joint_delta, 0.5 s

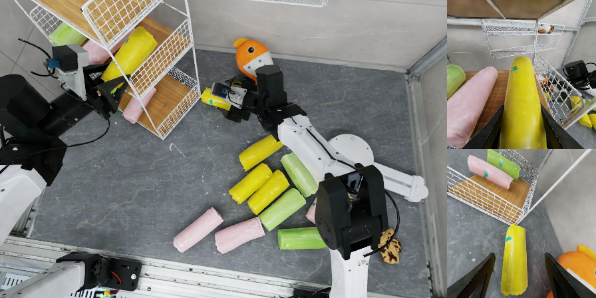R joints 26 137 105 -5 -29 -50, 527 49 84, 41 75 -53, 89 -19 42, 76. L joints 9 79 53 15 39 7, 430 268 284, 86 -50 -15, -50 -87 1, 46. Camera 150 -3 723, 31 5 -95, 15 -99 0

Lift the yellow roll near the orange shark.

R502511509489489494499 L494525510521490499528
